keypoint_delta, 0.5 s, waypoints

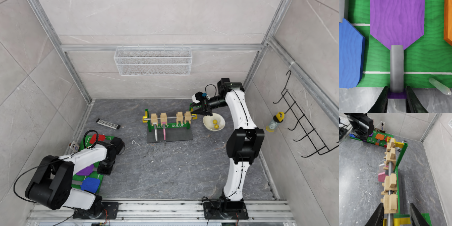R 117 613 536, -87 49 8, -5 -25 97, 37. L -357 863 322, -42 91 3, 4 -1 100, 25. Camera 890, 0 77 64, 100 0 0

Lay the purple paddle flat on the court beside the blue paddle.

R500500500500500495500498504 L500500500500499517497499483
